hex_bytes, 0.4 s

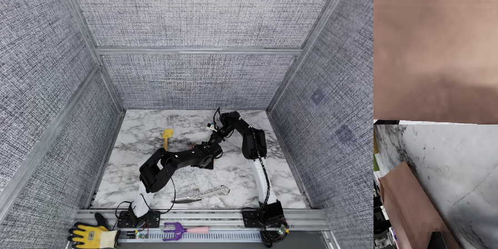R 146 856 542, -69 65 -32, 59 76 27, 0. L 88 859 406, 3 95 32, 99 1 -14, 78. Camera 881, 0 77 64, 100 0 0

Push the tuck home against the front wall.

7FF8027FB7F87F07FBFFF800800800800800800283
